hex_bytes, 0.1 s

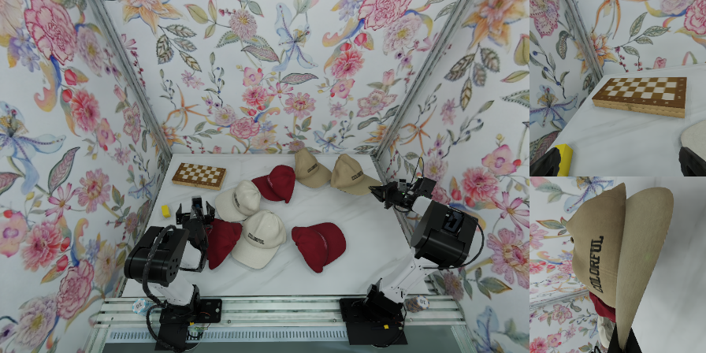R 456 753 563, -55 42 73, 23 91 -35, 2. L -280 753 478, -31 10 95, 92 26 28, 94. Camera 877, 0 77 64, 100 0 0

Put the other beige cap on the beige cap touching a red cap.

7E17C68497EF7F07D2FFF800800800800800800000
